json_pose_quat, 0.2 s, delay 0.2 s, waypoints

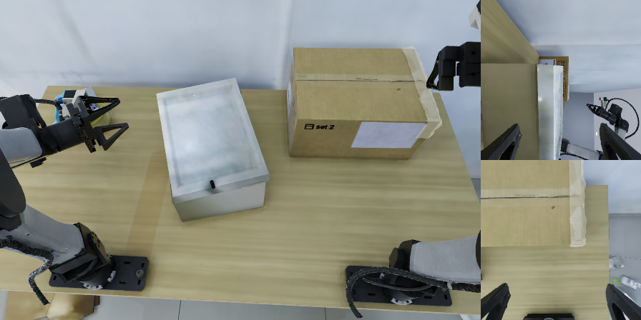R 276 -357 316, 46 -1 -89, -2 -100 0, 93. L 308 294 169, 57 -82 -10, 5 -9 99, 79. Camera -126 -10 710, 52 4 -86, 5 -100 -2
{"right": {"position": [0.276, -0.357, 0.316], "rotation": [0.001, 0.972, -0.011, 0.237], "gripper": 0.093}, "left": {"position": [0.308, 0.294, 0.169], "rotation": [0.638, 0.709, 0.218, 0.206], "gripper": 0.079}}

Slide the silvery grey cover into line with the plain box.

{"done": true}
